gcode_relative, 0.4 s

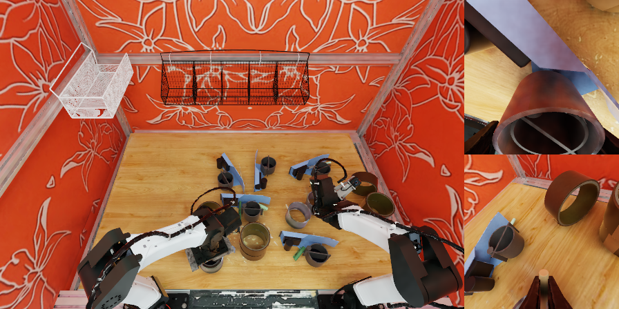R 356 -313 99, 66 -53 -53, -73 -61 -31, 9. L 133 140 49, -2 4 -100, 44 -90 -4, 91. Camera -126 68 894, 64 0 -77, 0 -100 0

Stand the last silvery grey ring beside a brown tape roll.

T1 G91 G1 X-0.7 Y0.5 Z0.0 A0.0 B0.0 C0.0 S0.0
T2 G91 G1 X-0.1 Y0.4 Z-0.2 A0.0 B0.0 C0.0 S92.6
